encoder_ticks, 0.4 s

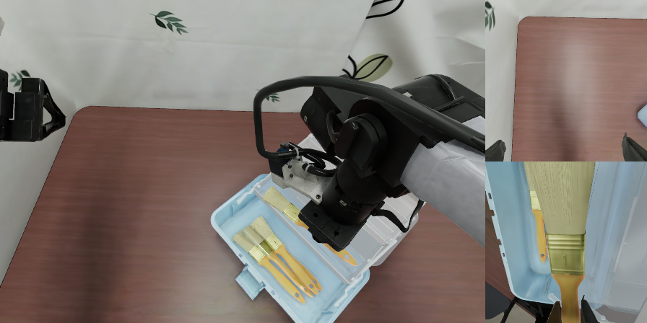R joints 26 85 73 -82 -6 -21, 201 -111 143, -10 8 -99, 73 -67 -13, 14. L joints 13 78 98 -84 6 11, 277 281 297, 46 1 -89, 3 -100 0, 92. Camera 74 3 573, 49 2 -87, 4 -100 0
2344,3017,2878,1121,1976,1804,14,2198,2932,3163,1095,2113,2168,92

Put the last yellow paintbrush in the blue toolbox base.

2486,2975,2761,1218,1997,1973,0,2198,2932,3163,1095,2113,2168,92
